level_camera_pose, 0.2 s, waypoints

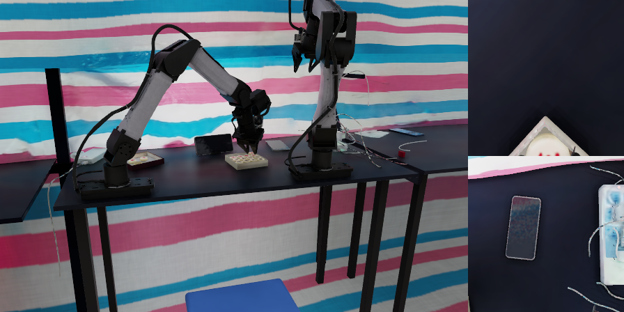R 256 57 1312, -11 87 47, 97 -1 24, 54. L 65 345 1208, 19 88 44, 90 2 -43, 24. Camera 377, 0 29 96, 100 0 0
R564514578489587547597499524054 L516586552519588544590502457024

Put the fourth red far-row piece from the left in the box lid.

R557518574483588545594500535032 L517578553523585546590499457018
